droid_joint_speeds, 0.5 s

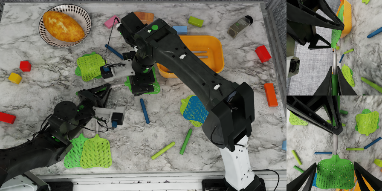R joints 38 125 120 -77 -15 -64, 328 11 142, -6 27 -96, 97 23 0, 89. L joints -34 81 16 52 2 77, 306 92 136, 79 -57 -23, -31 -5 -95, 12. Camera 6 -4 850, 36 -2 -93, -2 -100 2

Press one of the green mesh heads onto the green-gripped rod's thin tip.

[-0.07, 0.09, 0.15, -0.15, 0.03, -0.34, 0.47, 0.05, -0.06, -0.03, -0.04, -0.01, 0.01, 1.00]
